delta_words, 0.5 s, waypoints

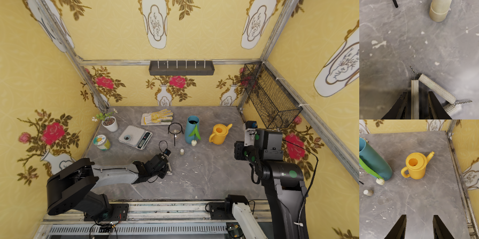R 262 507 274, 5 71 70, 100 0 -7, 34. L -96 782 286, 32 83 47, 82 0 -57, 27. Camera 800, -1 77 64, 100 1 0

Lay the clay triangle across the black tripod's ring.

R right 0 close 1 L left 2 down 2 near 1 tipleft 1 close 4
